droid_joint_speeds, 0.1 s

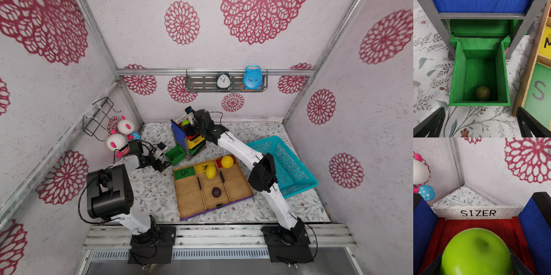R joints 42 141 138 -23 -1 1, 506 162 233, 66 61 -44, 68 -73 0, 64. L joints 17 99 54 -20 41 53, 377 307 73, 49 -53 -69, -73 -68 0, 91. Camera -61 61 800, 64 0 -77, -1 -100 0

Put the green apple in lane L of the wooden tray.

[0.00, -0.21, 0.00, -0.03, 0.01, -0.01, 0.35, 0.00, 0.00, 0.00, 0.00, 0.00, 0.00, 0.00]
